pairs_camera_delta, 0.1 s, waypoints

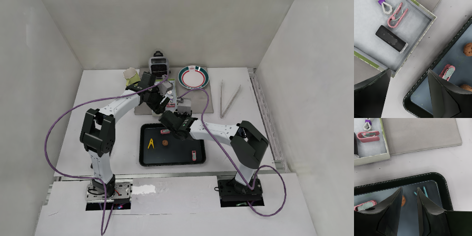R 40 7 976, 17 -46 87, 99 9 -14, 22. L -91 -59 1022, 48 10 87, 64 65 -42, 55. Camera 969, 1 -50 -87

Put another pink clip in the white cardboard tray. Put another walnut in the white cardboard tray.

R: position x=+9 y=+46 z=-28 rotation rx=+2.1 ry=-2.4 rz=+3.5 grip=-1 | L: position x=+4 y=+36 z=-28 rotation rx=+1.4 ry=-7.1 rz=-7.8 grip=+1
